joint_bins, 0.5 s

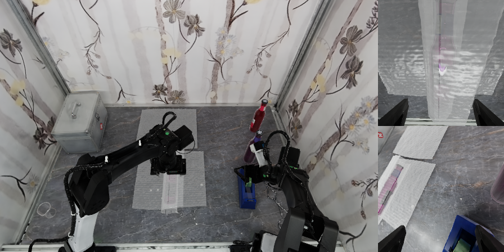R joints -21 73 40 -33 -45 -25, 287 -283 118, 52 56 -64, 39 -82 -41, 89. L joints -47 118 104 -77 2 -49, 270 18 111, -1 1 -100, 2 -100 -1, 83. Camera -120 -48 891, 63 -1 -78, -1 -100 1

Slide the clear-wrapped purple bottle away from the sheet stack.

83 173 132 156 77 61 229 129 128 128 128 127 128 226
